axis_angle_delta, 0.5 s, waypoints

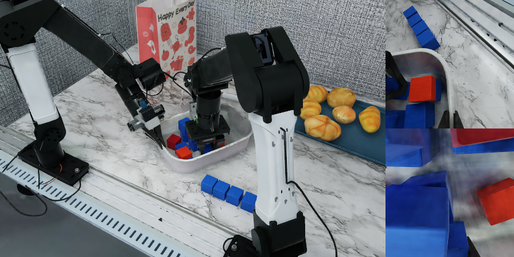R 227 -33 33, 3 2 -100, 72 -69 0, 30. L 158 64 64, -25 -74 -63, -83 50 -26, 6. Camera -366 -326 658, 67 38 -64, 49 -87 0

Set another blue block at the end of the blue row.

right position: -1.4 -3.0 10.3; rotation: 0.17 -0.05 0.98 6.9; gripper: 1.5
left position: 0.0 0.0 0.0; rotation: -0.47 0.82 -0.34 0.1; gripper: 0.1
